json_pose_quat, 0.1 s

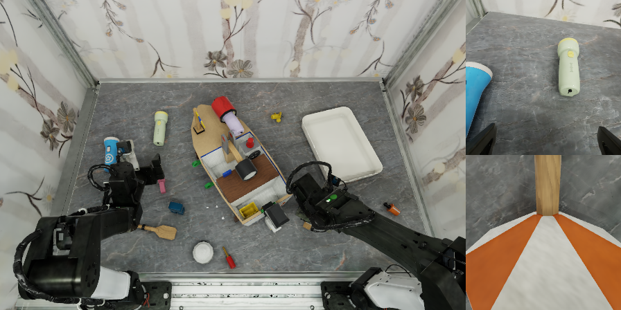R 218 -205 27, 25 -14 -96, -49 -87 0, 35. L 385 323 62, 89 5 -46, 9 -99 6, 101. Camera 2 36 858, 45 0 -89, 0 -100 0
{"right": {"position": [0.218, -0.205, 0.027], "rotation": [0.038, 0.956, -0.253, 0.142], "gripper": 0.035}, "left": {"position": [0.385, 0.323, 0.062], "rotation": [0.005, 0.853, 0.054, 0.519], "gripper": 0.101}}

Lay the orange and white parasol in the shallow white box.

{"right": {"position": [0.217, -0.204, 0.027], "rotation": [0.038, 0.956, -0.253, 0.141], "gripper": 0.030}}
